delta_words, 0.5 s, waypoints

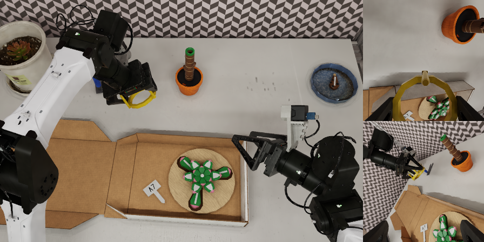R 138 649 294, -75 22 63, 56 72 41, 87. L -106 710 446, 39 91 13, 90 -40 16, 76. Camera 851, 0 89 46, 100 0 0

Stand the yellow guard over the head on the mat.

R left 61 up 35 near 22 tipaway 4 cw 2 tipleft 27 open 6 L right 42 up 66 near 41 tipnear 6 ccw 5 tipright 26 close 16
